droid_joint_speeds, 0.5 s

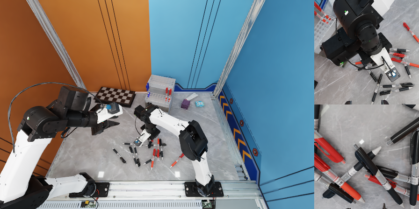R joints 47 116 100 -72 -2 -91, 265 -17 104, -2 3 -100, 68 74 1, 29. L joints -34 69 107 -80 18 40, 189 114 404, 39 -63 -68, -92 -25 -29, 28. Camera -126 -55 878, 65 0 -76, 0 -100 0

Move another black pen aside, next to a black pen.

[-0.08, 0.69, 0.98, -0.28, -0.10, -0.13, 0.69, 0.00, 0.00, 0.00, 0.00, 0.00, 0.00, 0.71]
